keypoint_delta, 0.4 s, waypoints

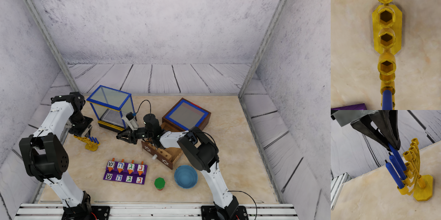R -230 733 459, -99 11 -7, -1 47 88, 23. L -394 739 466, 0 100 0, 33 0 95, 8. Camera 879, 0 76 65, 100 0 0

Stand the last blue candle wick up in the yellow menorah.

R500500500500498496500502504 L500505499499500497502500506
